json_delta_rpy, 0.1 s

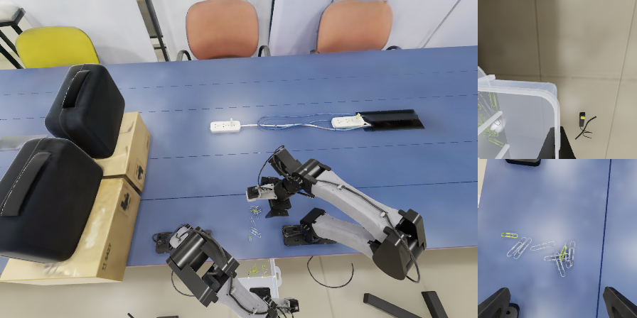R 93 -67 102, -5 49 -87, 99 12 2, 92. L -195 -37 -60, 18 -13 -98, -98 1 -18, 2. Camera -182 19 835, 54 0 -84, -5 -100 -3

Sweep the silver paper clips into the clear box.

{"right": {"position": {"x": 8.6, "y": 0.9, "z": -4.3}, "rotation": {"roll": 3.2, "pitch": -0.3, "yaw": -1.3}}, "left": {"position": {"x": -0.1, "y": -5.6, "z": -0.1}, "grip": 0.00}}
